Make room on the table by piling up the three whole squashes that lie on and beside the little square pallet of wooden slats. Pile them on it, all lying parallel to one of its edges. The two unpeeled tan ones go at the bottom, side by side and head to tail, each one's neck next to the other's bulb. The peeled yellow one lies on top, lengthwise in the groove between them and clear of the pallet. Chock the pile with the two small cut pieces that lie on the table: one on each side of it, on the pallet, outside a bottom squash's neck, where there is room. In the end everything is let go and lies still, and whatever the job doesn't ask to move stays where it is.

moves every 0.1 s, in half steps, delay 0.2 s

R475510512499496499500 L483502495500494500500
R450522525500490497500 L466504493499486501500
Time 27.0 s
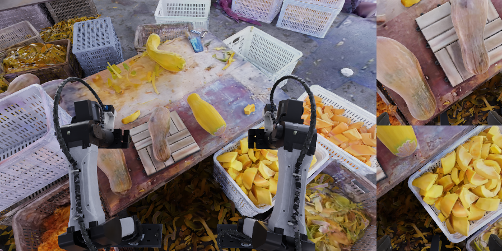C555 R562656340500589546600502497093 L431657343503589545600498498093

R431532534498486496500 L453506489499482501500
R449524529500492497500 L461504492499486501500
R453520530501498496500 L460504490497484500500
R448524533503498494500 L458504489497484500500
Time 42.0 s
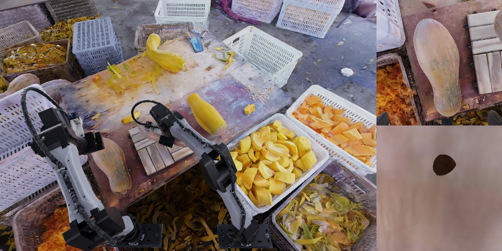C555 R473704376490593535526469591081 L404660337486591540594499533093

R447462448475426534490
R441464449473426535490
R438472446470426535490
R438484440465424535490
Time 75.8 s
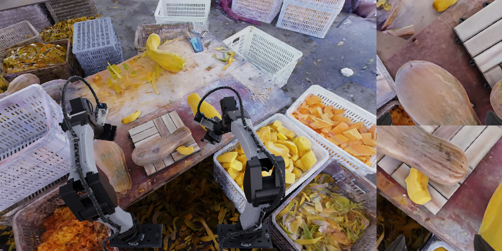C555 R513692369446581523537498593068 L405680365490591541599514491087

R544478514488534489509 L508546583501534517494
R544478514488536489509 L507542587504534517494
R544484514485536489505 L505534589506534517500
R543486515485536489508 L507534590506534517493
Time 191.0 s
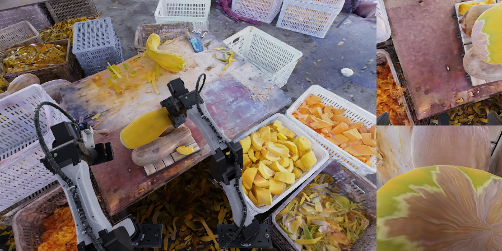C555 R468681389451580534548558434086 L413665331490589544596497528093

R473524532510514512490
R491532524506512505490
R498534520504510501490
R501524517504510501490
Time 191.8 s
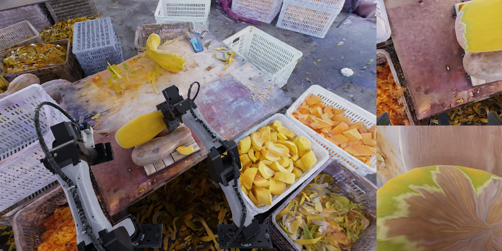C555 R464688391449578537543560432086 L413665331490589544596497528093

R506538505501506496490
R507544504500506494490
R507550504498506493490
R507550504497506492490
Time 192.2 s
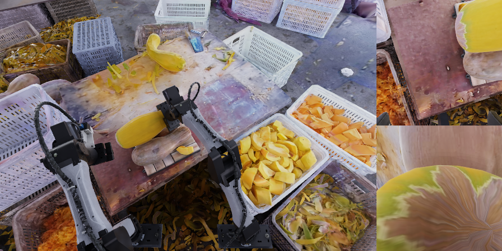C555 R464688391449578537543560433086 L413665331490589544596497528093

R507550504497506492490
R507548504497506492490
R507548504497506492490
R507550504497506492490
R507548504497506492490
R507548504497506492490
R507548504497506492490
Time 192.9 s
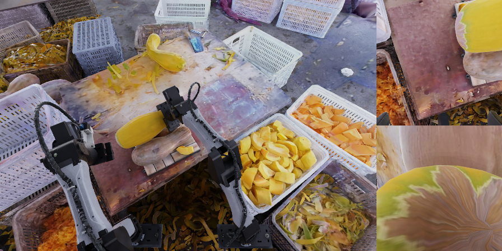C555 R464688391449577538542561433086 L413665331490589544596497528093

R507546504497506492490
R507544504497504492490
R506544505495504490490
R506542505495504490490
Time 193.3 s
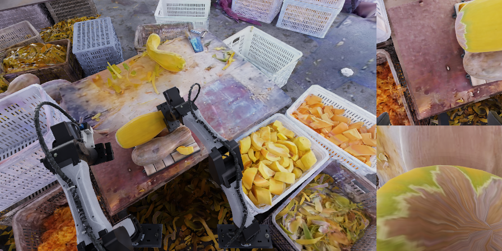C555 R464688391448576539541562433086 L413665331490589544596497528093

R507542504494504492490
R507542504494504492490
R507542504494504492490
R507542504494504492490
R507542504494504492490
R507542504494504492490
R507542504494504492490
R507542504494504492490
R500500500500500500490
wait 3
R500506500500500500514
R500510500500500500508
R513508507500500500508
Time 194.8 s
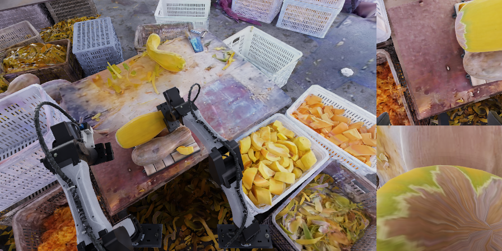C555 R464688391448576539541562434086 L413665331490589544596497528093

R527522503498496490500
R537532496495494485500
R545536492494492480500
R551536495495494476500
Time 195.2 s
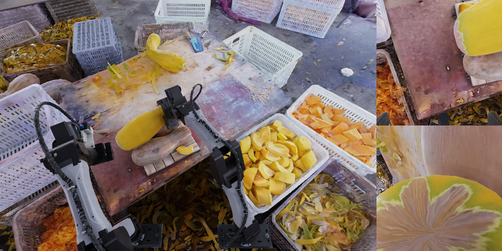C555 R463684394442570542533567434093 L413665331490589544596497528093

R552536496496494475500
R555538496497494473500
R556538495496494472500
R558538496497496470500
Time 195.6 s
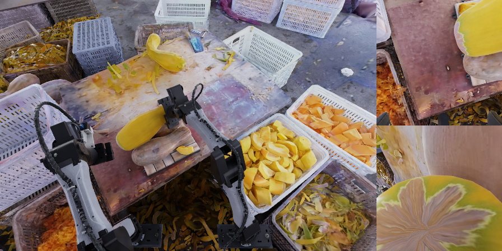C555 R463683395440568541532568434093 L413665331490589544596497528093

R555540493496496469500
R553542492496498469500
R553544492497498468500
R553544492497498468500
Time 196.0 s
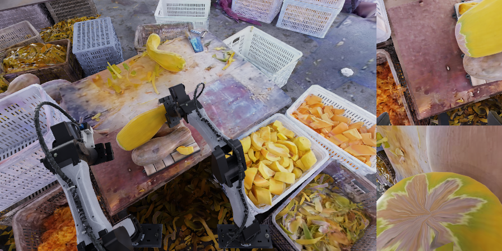C555 R464683395438567541531568434094 L413665331490589544596497528093

R553544492497498468500
R553544492497498468500
R552544491496498469500
R546548488493498469500
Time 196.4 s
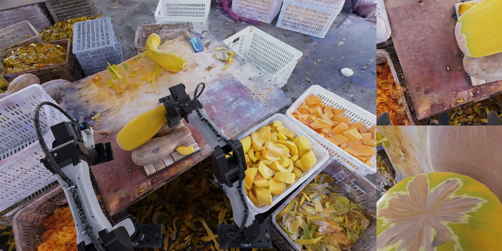C555 R464682395438567541531569435094 L413665331490589544596497528093

R539552487492498471500
R533556484489500474500
R525558479485500478500
R519558474481498482500
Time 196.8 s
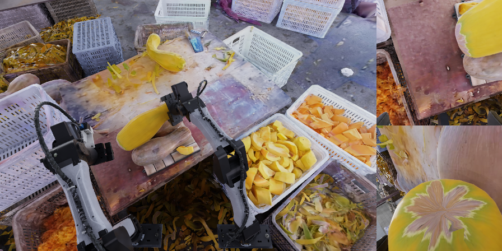C555 R468680397441567545535571439094 L413665331490589544596497528093

R513556471478498485500
R509550473480498490500
R505542477483500492500
R501534484487500496500
